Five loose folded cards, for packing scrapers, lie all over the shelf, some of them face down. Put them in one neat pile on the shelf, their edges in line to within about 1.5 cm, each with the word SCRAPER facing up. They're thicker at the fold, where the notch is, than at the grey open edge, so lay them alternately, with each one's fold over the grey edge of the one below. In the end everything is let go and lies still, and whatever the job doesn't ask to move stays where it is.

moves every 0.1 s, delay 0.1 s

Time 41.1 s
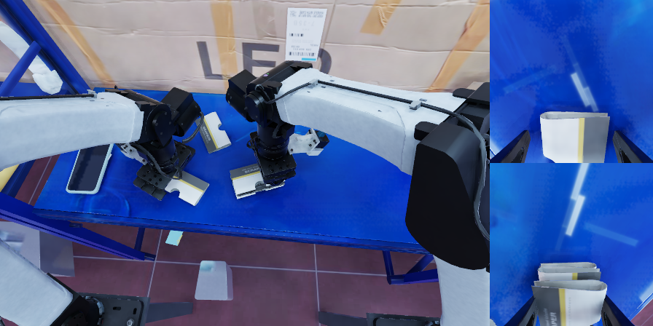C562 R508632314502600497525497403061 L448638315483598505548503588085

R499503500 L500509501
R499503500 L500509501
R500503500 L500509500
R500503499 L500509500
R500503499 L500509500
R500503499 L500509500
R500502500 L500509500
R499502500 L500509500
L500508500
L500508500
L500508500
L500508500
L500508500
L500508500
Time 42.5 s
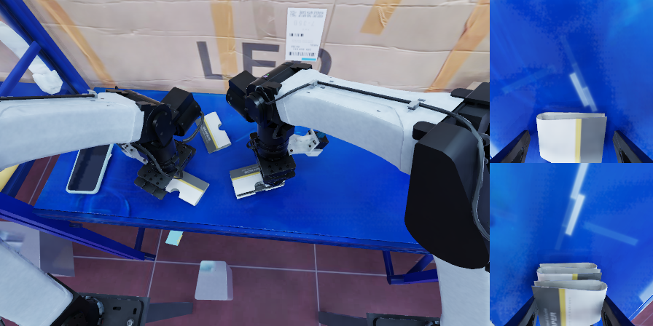C562 R507633314501600497525496403061 L448638315483598506548503588085

L500508500
L500508500
L500508500
R500500500500501500534 L500508500498500501460
R500500500500501500534 L500508500498500501460
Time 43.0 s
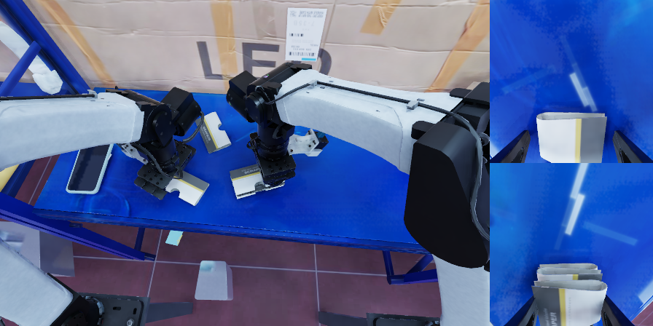C562 R507633314501600496525496403066 L448639316484598507548502588075

R500500500500501500524 L498508497497500502480
L497508495497500502485
L497508495497500502485
L497508495497500502485
R500496500 L498506495497500502490
R500492500 L498505495497500502490
R500483500 L498497495497500502490
R500475501 L499489495497500502490
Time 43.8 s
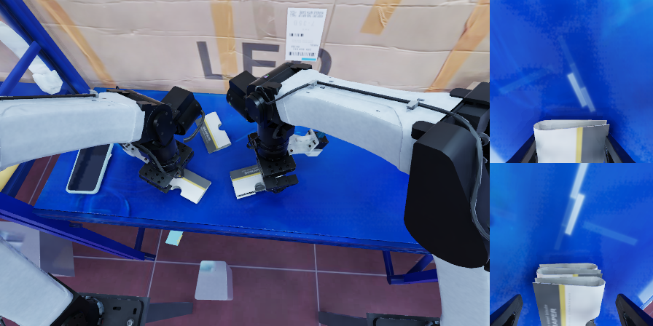C562 R507633314501600496525496403094 L449639316484598508548501588061

R500467501501499502500 L500478495497500501490
R501464499502497503500 L502468497
R501463497504493508500 L506461500499499497490
R499458498508489513500 L509457499500499495490
R497455499513484519500 L513462498499497491490
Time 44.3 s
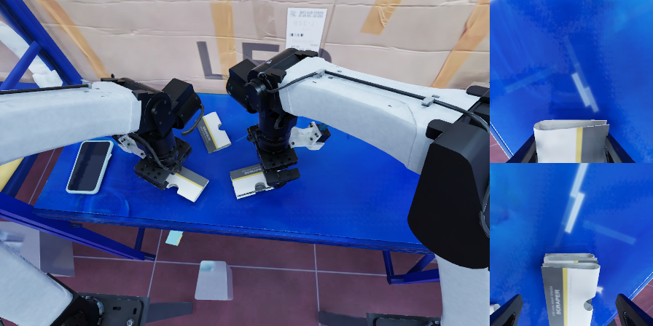C562 R507626314498600496528497404094 L448632316482598504547505588061

R494459502517480523500 L514469496498496488490
R491462504522474526500 L517474496496495484490
R486463508527470528500 L520475497496494481490
R483459510534466529500 L524473499497493478490
R480454512540463531500 L528470499497493475490
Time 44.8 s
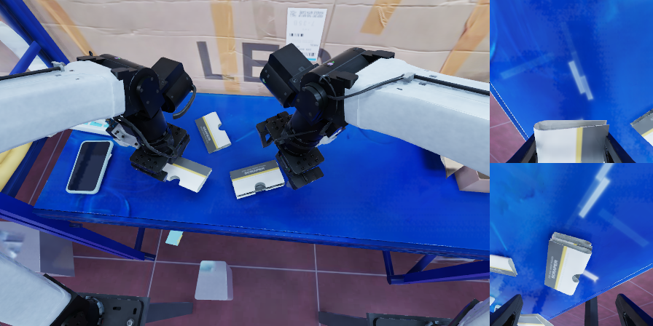C562 R510616311474596509547521414094 L452625315495600500542502591061

R478449514548461531500 L531468500497493473490
R477445515554460530500 L533466500496493471490
R476441516561460528500 L535465501496493469490
R476437516566460526500 L536463500495493468490
R477432515571462523500 L538461500495494467490
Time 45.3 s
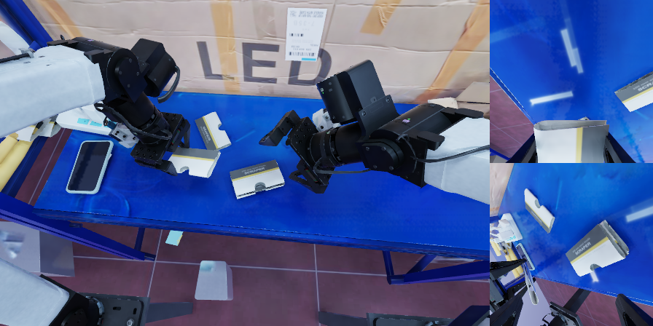C562 R508609311438573531561569460094 L460618316522597495532498595061

R478428513575464521500 L539459501495495467490
R479425509579467518500 L539457502495495466490
R482423506581470517500 L539455503496496466490
R485424503580474514500 L539455503496496466490
R487428500578477512500 L538455504496497466490
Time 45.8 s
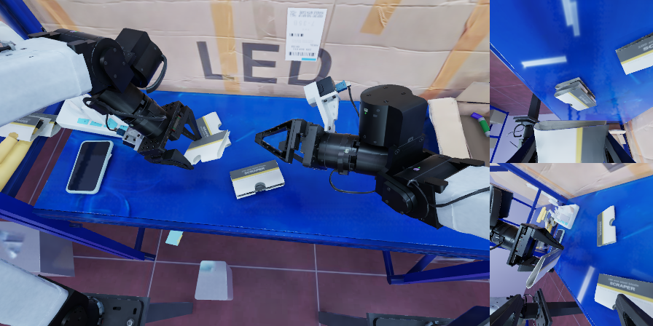C562 R504597314414531541547578540094 L470610315553584489523499597061

R490436496573482510500 L537455504496498466490
R493442493569485509500 L535455504496499467490
R494448491561488508500 L533458504496500469490
R494452490555491507500 L530460503496501470490
R491456491544493506500 L527464502496502473490
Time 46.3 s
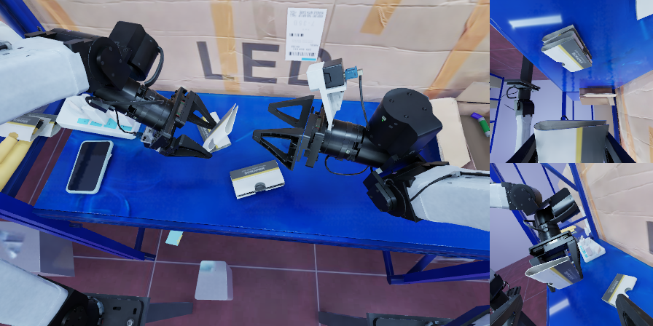C562 R501585316405498533530534589094 L480600316577563486518499598061

R488459493536495506500 L525468501495502475490
R487463495526497505500 L522473500495503478490
R486470496519498504500 L520477499495503480490
R487476496514499503500 L516481498496503484490
R489480497511499503500 L513483497497503486490
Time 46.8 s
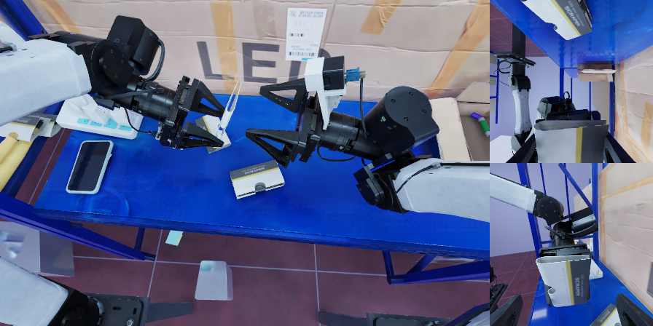C562 R497578316404488526525509596094 L486593318588545484517500599061

R493482498509500503500 L511485497498504489490
R496483499508500503500 L509488496498504491490
R497483500507501503500 L508489496499504492490
R498483500507501503500 L508489496499503493490
R498483499507501503500 L507488496500503493490
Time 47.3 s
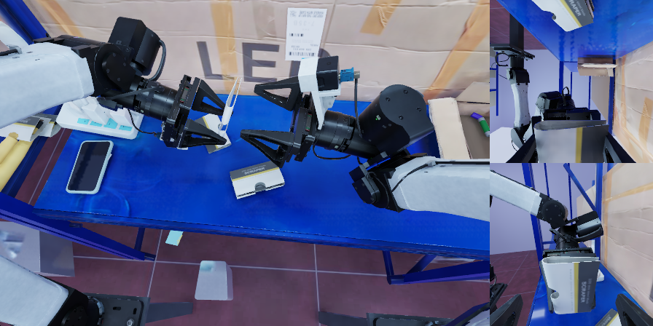C562 R496578315404488524524506597094 L487592318590541484517502598061

R498484499507501503500 L507488496500503493490
R498484499507501503500 L507489495500504493490
R498484499506501503500 L507489495500504493490
R498484499506501503500 L507489495500504493490
R498484499506501503500 L507489495500504493490
R498484499506501503500 L507489495500504493490
R498483499506501503500 L507489495500504493490
R498484499506501503500 L507489496500504493490
R499486499506500503500 L507489496500504493490
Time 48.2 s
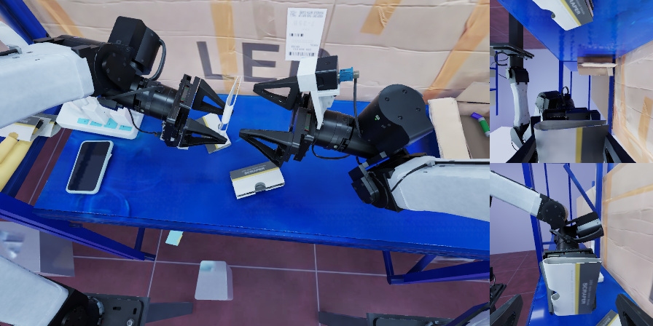C562 R495577316404487525524505597094 L487592318590540484517502598061

R500487499505500503500 L506490496500503494490
R500488499505500503500 L506490497501503495490
R500489499504500502500 L506491497501503495490
R500491499504500502500 L505491497501503495490
R500491499503500502500 L505491498501502495490
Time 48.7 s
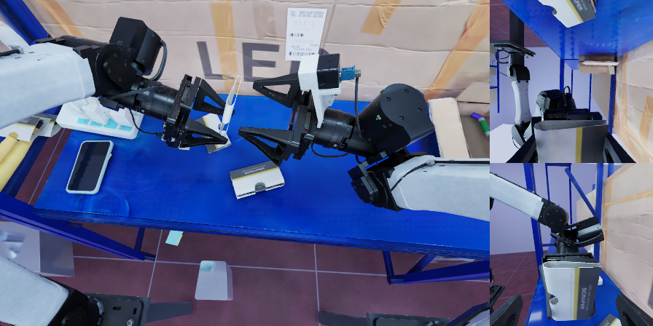C562 R495576315404486524524504597094 L488592318590539483518502598061

R500491499503500502500 L505491498501502495490
R500492499503500502500 L505491497501502495490
R500492499503500502500 L505491497500502495490
R500492499503500502500 L505492496500503495490
R500492499503500502500 L504492496500503496490
R500492499503500501500 L504492496500503496490
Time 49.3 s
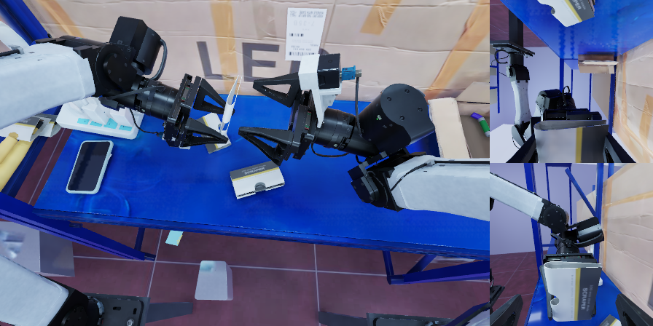C562 R495575315404485524524503597094 L488592318591539483518502598061

R500493500 L505491496500502496490
R500494500 L505491497501502495490
R500494500 L505491497501502495490
R500495499 L504492497500502496490
R497493501502500501495 L504492496500502496490
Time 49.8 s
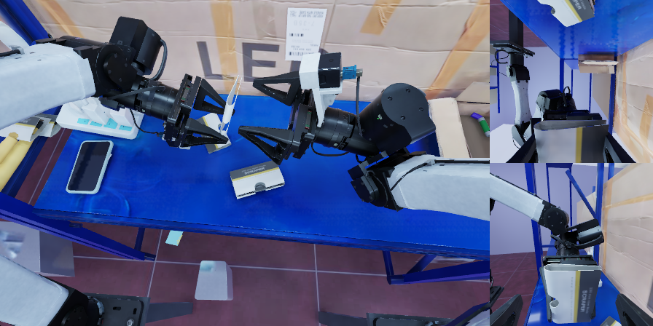C562 R495575315404485524524502597094 L488592318591539483518501598061

R494492503501500501495 L504491496500503496490
R488491505501500501495 L504491496500503496490
R483493506500500500495 L504491496500502496490
R483498506499501500495 L505491497501502495490
R486501506499501499495 L505491498501502495490
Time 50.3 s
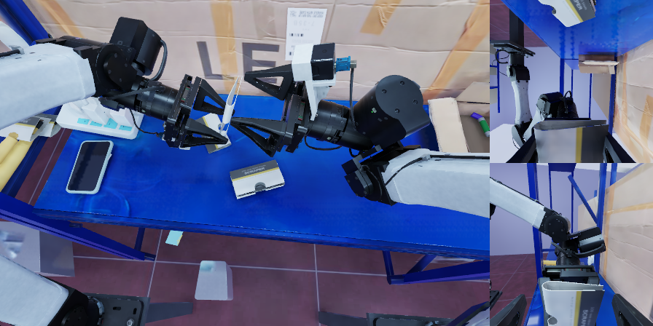C562 R491571316404482523523500597086 L488592318591539483518502598061

R493503505499502499495 L504491497500502496490
R497502505499502499495 L504491496500502496490
R499502503499501499495 L504491496500502496490
R499501502500501500495 L504491496500502496490
R499500502500501500495 L504491496500502496490
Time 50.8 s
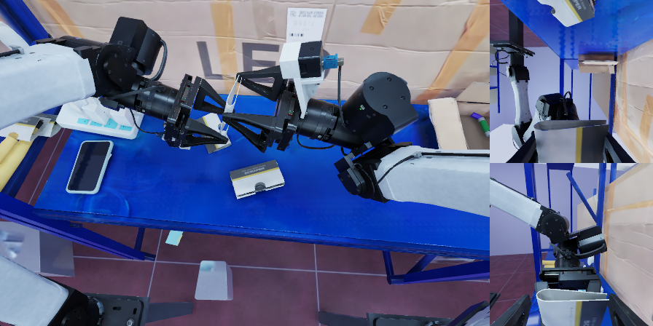C562 R489572317404483524524501597077 L488592318591539483518502598061

R499500502500501500495 L504491496500502496490
R499500501500500500495 L504491497500502496490
R499500501500500500495 L504491497500502496490
R499500501500500500495 L504491497500502496490
R499500501500500500495 L504491497500502496490
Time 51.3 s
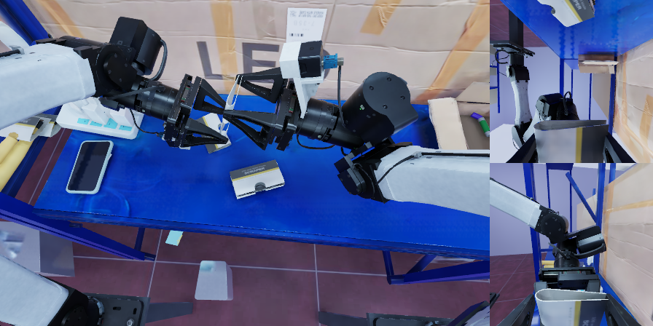C562 R489572317404483524524501597068 L488592318591539483518502598061

R499500501500500500495 L504491497501502495490
R499500501500500500495 L504492497501502496490
R499500501500500500495 L504492497500502496490
R499500500500500500495 L504493497500502497490
R499500500500500500495 L504493497500502497490
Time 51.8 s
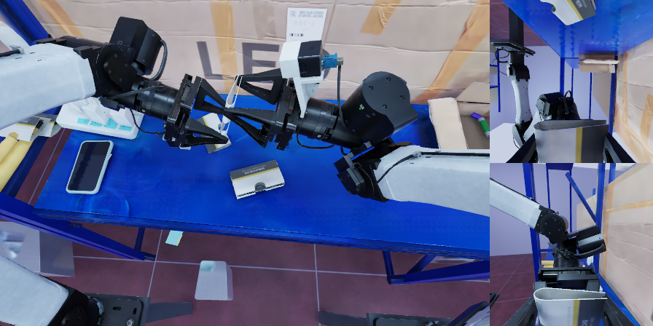C562 R489572318404483524524501597062 L488591318591538482518502598061

R499500500500500500495 L504493497500502497490
R499500500500500500507 L504493497501502496490
L504493498501502496490
L504493497501502497490
L504493497500502497490
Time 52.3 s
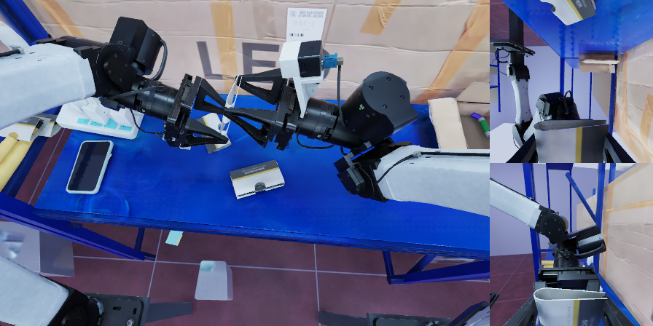C562 R489572318404483524524501597062 L488591318591538482518502598061

L504493497500502497490
L504493497500502497490
L504493497501502496490
L504493498501502496490
L504493497501502496490
R499500500500500500490 L504493497500502497525
L504493496500502497525
L504493497500502497518
R503500501 L503493497500502497500
R504499501 L503493498500502497500
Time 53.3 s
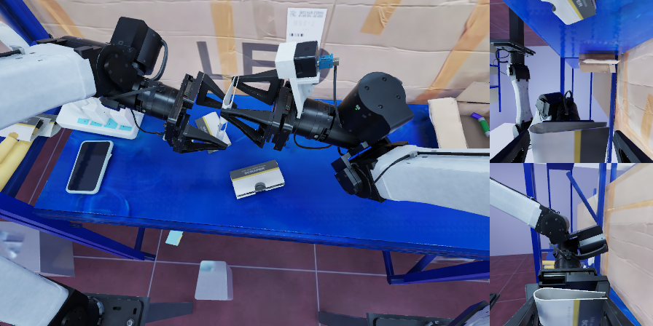C562 R488572317404483524524502597061 L488591318591538482519502598085

R503499501 L503493498501502496500
R503499501 L499492499501502497500
R503499501 L496491500501502497500
R504501501497501499490 L488490503501501497500
R505503501493501499490 L481489506501501497500
R507507500483502498490 L475491509503501498500
R509509499475503498490 L473494509504502500500
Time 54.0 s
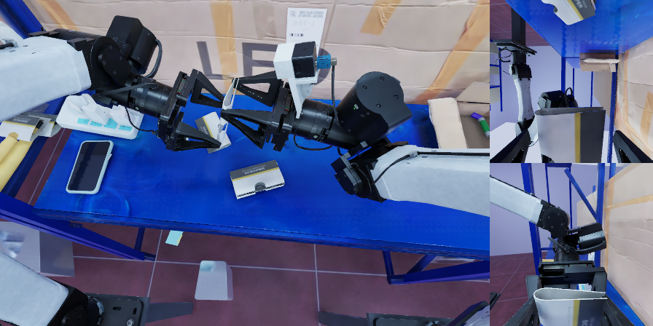C562 R488573318404486525524505597061 L485590319591538482519501598085

R512513498464506497490 L478501510508503505500
R514518497456507496490 L481507511512504509500
R515527497446510495490 L486516515518505515500
R515536496439513493490 L488522520521506520500
R516543495433517492490 L489529526525508525500
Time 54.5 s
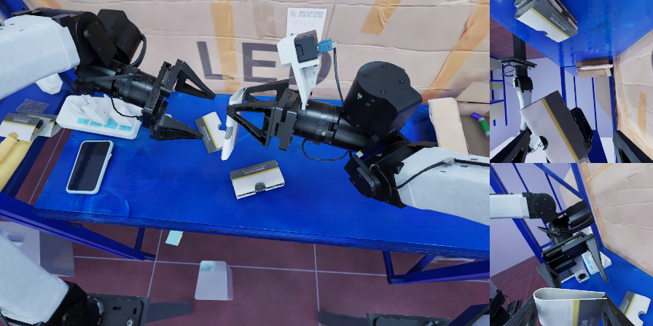C562 R491577319406502535533545583061 L477592324587548485522490597085

R517545494430521490490 L489533530528510529500
R519542495430526489490 L490537533529514533500
R521542493431529487490 L489539535530517535500
R523544490433534485490 L487539539530520537500
R525548488434536483490 L484540539529522538500
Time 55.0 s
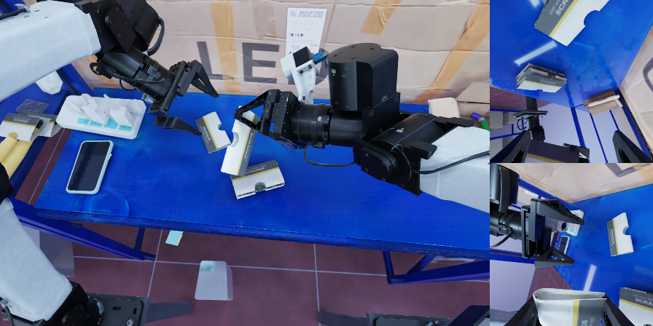C562 R495590320420544541554583516061 L475604335563577494543472586085

R526554486436539479490 L483537539526524539500
R528557484439541476490 L482535537524524539500
R529553481446541474490 L482531535520524537500
R530546480452540473490 L481528532517524536500
R530540480460537473490 L482525529514522532500
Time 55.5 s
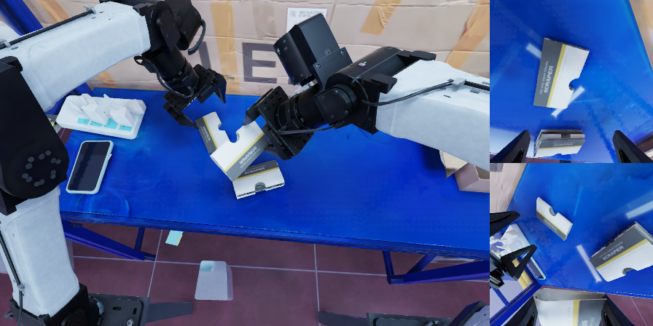C562 R499605320451584525559552438061 L473619347526596506576476561085

R530534480465535472490 L483523525512519529500
R528530480472530474490 L485521518509515523500
R526527480476526476490 L488518516507512518500
R523525481482520481490 L491514513506508512500
R520523483486515485490 L494512512505505508500
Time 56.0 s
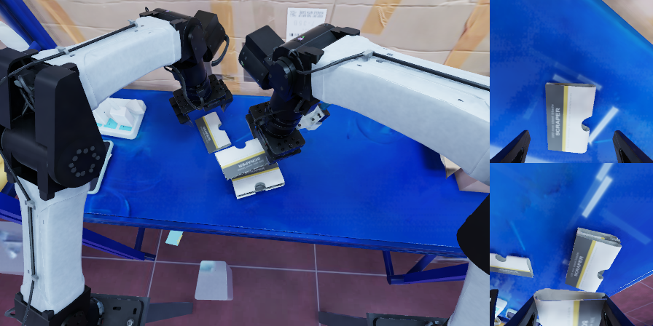C562 R504617319482598505539512409061 L469629353501599512590494542085

R516519485490510489490 L497509510505503505500
R512516489493506493490 L497510507503502504500
R509512491495504495490 L497510504502502504500
R508511492496503496490 L498508503502502504500
R508510492496502497490 L498507502501502504500
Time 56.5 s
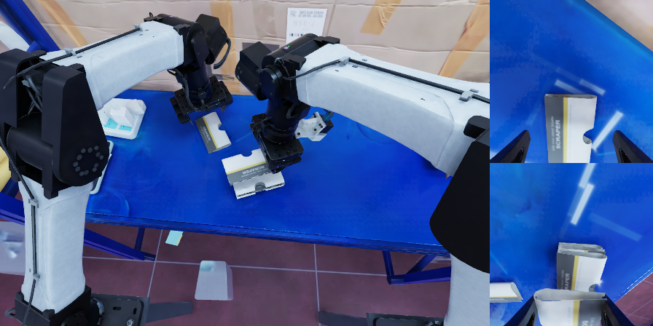C562 R506622317490600499532502405061 L469630355499599515591495541085

R507510491496502497490 L498506503501502504500
R508510490495502497490 L498505503501502503500
R508509490495502496490 L498505503502502503500
R508509490495502496490 L498504504502502503500
R508508490495502496490 L498504503501502503500
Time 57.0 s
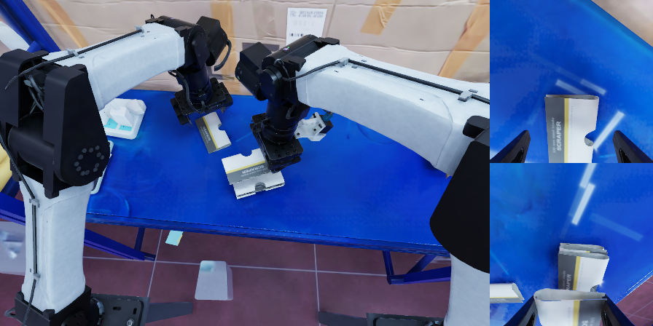C562 R506622318490599500531503405061 L469631355498599515591496540085

R508508490495502497490 L498503503502502503500
R508508490496501497490 L498502503502502503500
R508507490496501497490 L498503503502502503500
R508507490495501497490 L498503503501502503500
R508506490496501497490 L498503503501501503500
R508506490496501497490 L498502503501501503500
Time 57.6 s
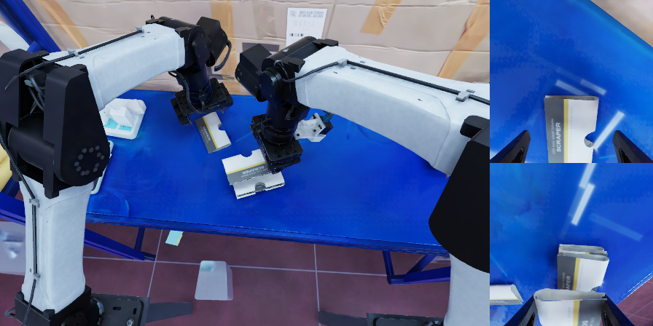C562 R506623318490600500531503405061 L469631355498599515592496540085

R508506490496501497490 L498502504502501503500
R508506490496501497490 L498502504502501503500
R508506490495501497490 L498502504502501503500
R507504492496501497490 L498502504502501503500
R505502494497501498490 L498502504502501503500
R504501495497501498490 L498502504502501503500
R504502495497501498490 L499502503502501503500
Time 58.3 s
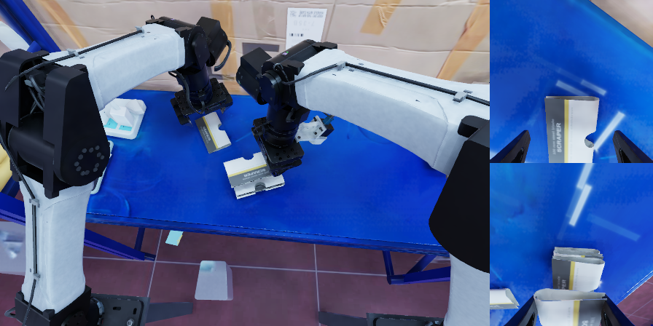C562 R507624316491600498531501405061 L468631355497599515592496540085

R505502495498501498490 L500502502
R504502495498501498490 L500502501
R504502495498501498490
R504501496
R504501496 L499502500
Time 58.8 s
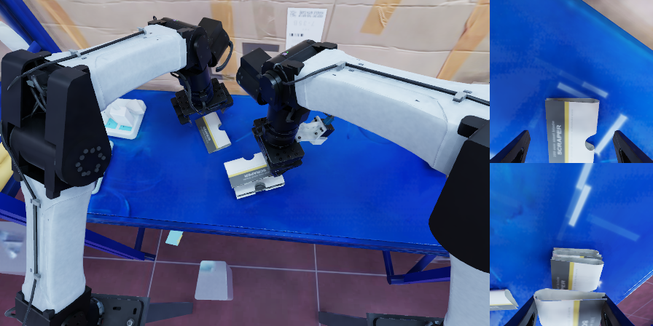C562 R508624316492600498531500405061 L468632355496599517592498540085

R503501495 L499502500
R504502495497501498490 L499505500
R505503495497502498490 L499507500
R506506495496502496490 L499511500
R508509494496502495490 L499513501
R509513494495502495490 L500513501
R508514495496502495490 L500512501
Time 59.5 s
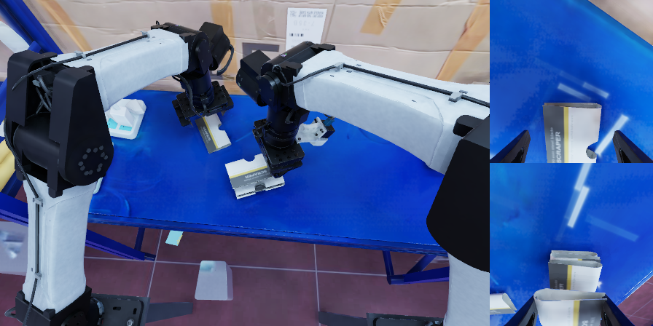C562 R508625316493600497530499405061 L468635356495599516592498539085

R508515495496502495490 L499511501
R507515495496502496490 L499511501
R506513495497502497490 L499512500
R505511496498502498490 L499514500
R504508497498501498490 L499510500
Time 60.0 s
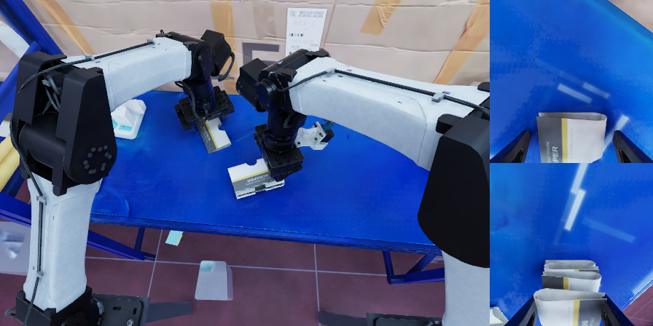C562 R509629315496600495529496404061 L468638356495598517592498539085

R504506498 L499510500
R503504498 L499510500
R503504498 L499509500
R503504498 L500510500
R503504498 L500509500
R503504498 L500509500
R503503498 L499510500
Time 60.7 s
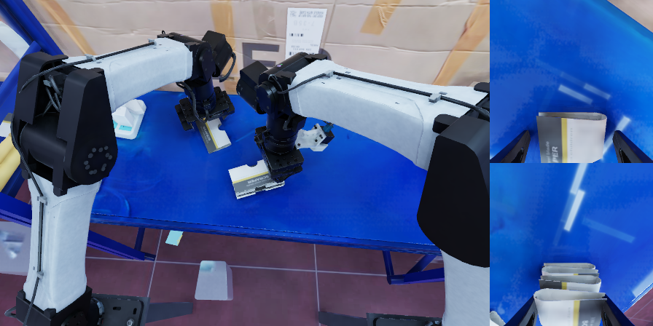C562 R509630315497600494529495404061 L468638356494598517592499539085

R503502498 L499509500
R502500499 L499509500
R502500499 L500509500
R502500499 L500509500
R502500499 L500509500
R502500499 L499509500
R502500499 L499510500
R502500499 L499509500
R502500499 L500509500
R502499499 L500509500
R502500499 L500509500
R502499499 L500510500
R502499499 L500509500
R502500499 L499509500
L499510500
L499509500
L500509500
R502499499500501500525 L500510500499500498460
R501499499500501500525 L500509500499500498460
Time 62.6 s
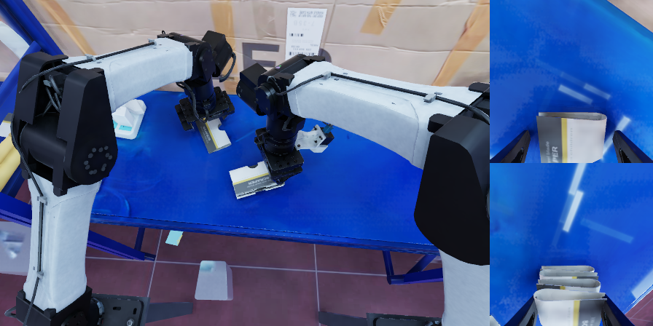C562 R510631315497600493528494404065 L468639356493598517592500539075

R501500499500501500517 L501509500499500497480
L503509500499500497485
L503509500499500497485
L503509500499500497485
R501495499 L503507500499500497490
R501491500 L503506500499500496490
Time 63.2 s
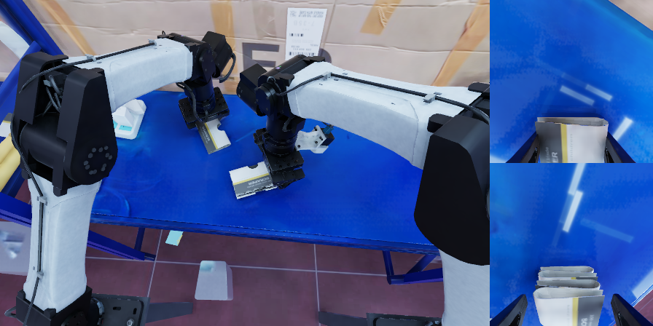C562 R510631314498600493527494404085 L468639356492598517592500538061

R501482500 L503498499499500496490
R500474501 L503490498499500497490
R502465502502497501500 L505479497499501497490
R505459502503495502500 L505468496499502497490
R515458498505489504500 L512459490499511496490
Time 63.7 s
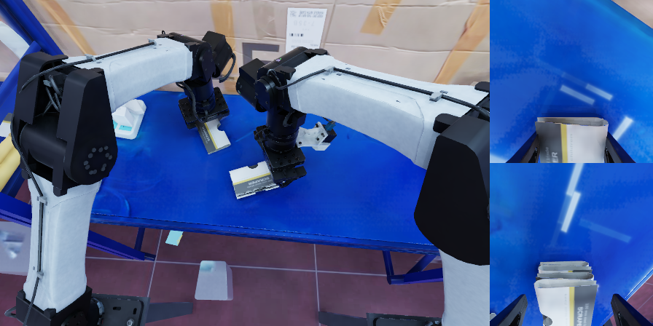C562 R510628314499600492528492404085 L468638355493598516592501538061

R523455497507484506500 L518454482499519497490
R533457495510478507500 L528456470498532497490
R538463494512473507500 L537455464499542497490
R542468493514467506500 L542460456499551496490
R543469495517463506500 L543467451499557497490
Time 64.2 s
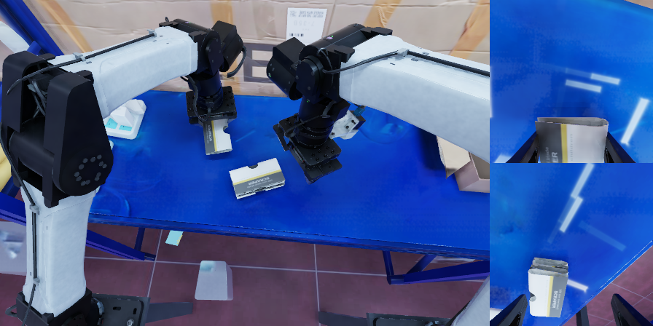C562 R523616310496600497546499411085 L476629348497599515600502507061

R545467497521459504500 L544471448499562497490
R547465498523456503500 L546472449500564496490
R548464498524455499500 L545471451501564495490
R549465498524454496500 L543470453501562494490
R548468498524455492500 L538473457501556494490
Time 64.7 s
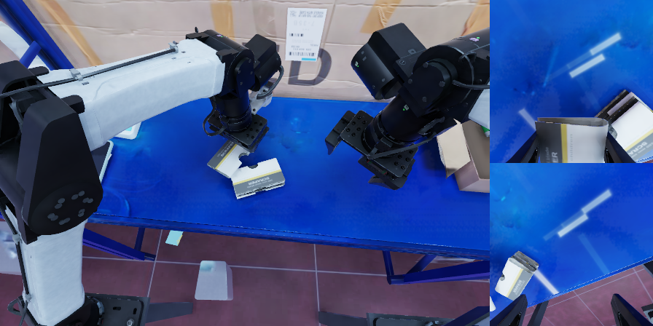C562 R544605304491599513578515440085 L493624328506599510577501436061

R547469497523456490500 L533476461501550494490
R543471498521458488500 L525482470501539494490
R540472499520460486500 L518486478501529493490
R533476499517464486500 L511490487501518494490
R528479498515468486500 L506493493501510494490
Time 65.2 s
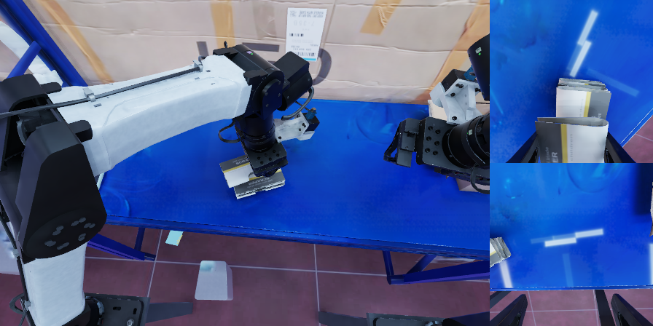C562 R565596300494595531598512482085 L503623315510599503533499406061

R519483500512475489500 L507491497502505493490
R512486501510480492500 L507490498501502493490
R504490503508486495500 L508486498501501493490
R500492504506490498500 L508483499501501493490
R498492505506494500500 L507483498501501493490
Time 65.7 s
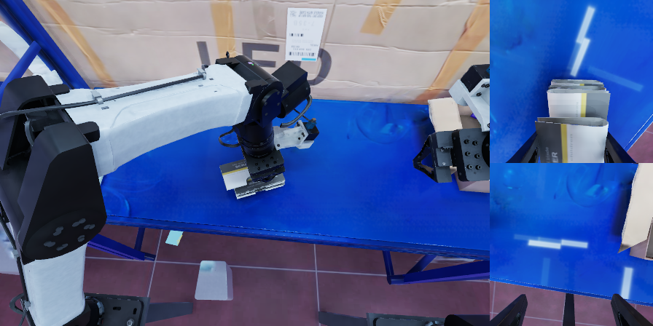C562 R572592298497593537600501505085 L503626314510599503528500404061

R497491505506496501500 L506483497501501493490
R497491505506497501500 L506483497500501493490
R497491505506497501500 L506482497500500494490
R497491505506497501500 L507480497500500493490
R497491505506497501500 L507480498501500493490
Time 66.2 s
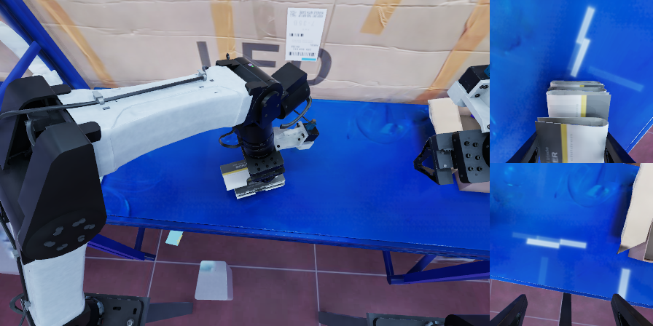C562 R573592298497593537600500507085 L503627314510599503527500404061

R497491505506497501500 L507480498501500493490
R497491505506498501500 L506480498501500494490
R497491505506498501500 L506480498501500494490
R497491505506498501500 L506480497500500494490
R497491505506498502500 L506480498501500494490
R497491505506498502500 L507480498501500493490
R497491505506498502500 L507480498501500493490
R497491505506498501500 L507480498501500493490
R497491505506498501500 L506480497500500494490
R497491505506498501500 L506480497500500494490
R497491505506498502500 L506480498501500494490
R497491505506498502500 L507480498501500493490
R497492506505498501500 L507480499501500493490
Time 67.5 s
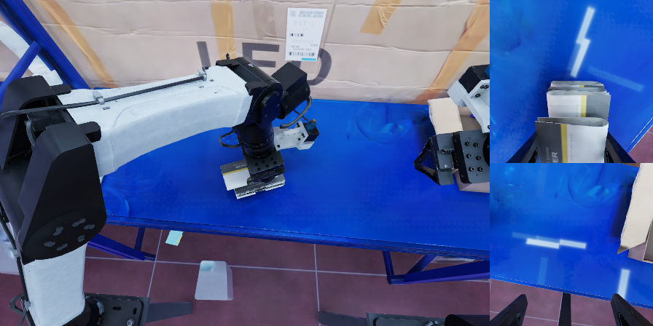C562 R573592298497593537600500508085 L503627314511599503527500404061

R497493506505498501500 L507480498501500493490
R497494506505498501500 L506480498501500494490
R498494506505498501500 L506480497500500494490
R498493506505498501500 L506480497500500494490
R497494506505498501500 L508481498501500494490
R497494506505498501500 L510482499501500494490
R497493506505498501500 L513485499501501496490
R498493506505498501500 L515487500502501497490
R498493506505498501500 L516492501502500498490
R497493506505498501500 L513501500500500500490
